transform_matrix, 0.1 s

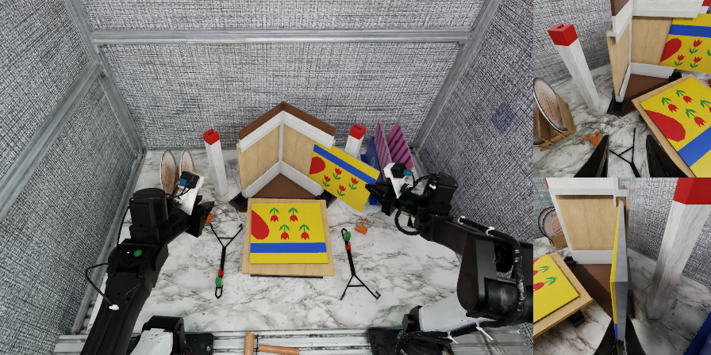R 388 -252 191, 68 71 -21, 72 -69 0, 6. L 285 219 267, 79 -44 -42, -49 -87 -1, 35. Camera -151 66 873, 65 -1 -76, -2 -100 0
right matrix: 0.143 0.723 0.676 0.388 0.150 -0.691 0.707 -0.252 0.978 0.000 -0.207 0.191; gripper: 0.006
left matrix: 0.361 -0.488 0.795 0.285 -0.215 -0.873 -0.439 0.219 0.908 -0.012 -0.419 0.267; gripper: 0.035

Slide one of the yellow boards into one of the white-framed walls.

right matrix: 0.092 0.721 0.687 0.399 0.143 -0.692 0.707 -0.250 0.985 0.033 -0.167 0.206; gripper: 0.000
left matrix: 0.359 -0.488 0.795 0.285 -0.215 -0.873 -0.439 0.219 0.908 -0.013 -0.418 0.267; gripper: 0.034
